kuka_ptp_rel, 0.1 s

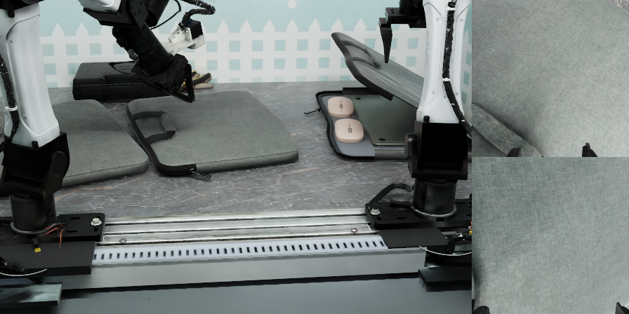R joints -10 107 102 -82 0 0, 357 -370 170, 6 -2 -100, -19 -98 1, 78. L joints -31 86 55 -22 11 17, 321 84 115, 41 -46 -78, -76 -65 -2, 40. Camera -865 74 502, 91 -7 -40, -8 -100 0

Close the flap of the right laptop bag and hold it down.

R: PTP_REL {A1 -0.05, A2 -0.21, A3 -3.14, A4 3.00, A5 0.05, A6 -0.10}
R: GRIP(77.9)
L: PTP_REL {A1 -1.57, A2 5.48, A3 5.34, A4 0.29, A5 -0.12, A6 0.45}
L: GRIP(40.5)
